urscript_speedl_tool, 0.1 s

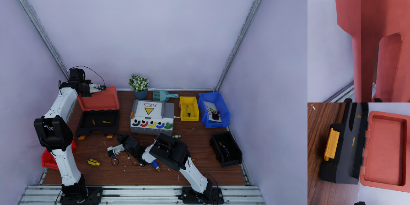R -224 810 420, -69 22 69, -15 -98 15, 0. L -411 666 676, -4 72 69, 2 69 -72, 22. Camera 877, -1 77 64, 100 1 0

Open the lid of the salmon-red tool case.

speedl(in_tool([0.003, 0.002, -0.002, 0.00, 0.00, 0.00]), a=5) # right
rq_move(255) # right
speedl(in_tool([-0.001, 0.004, -0.003, -0.07, -0.03, -0.01]), a=5) # left
rq_move(193) # left
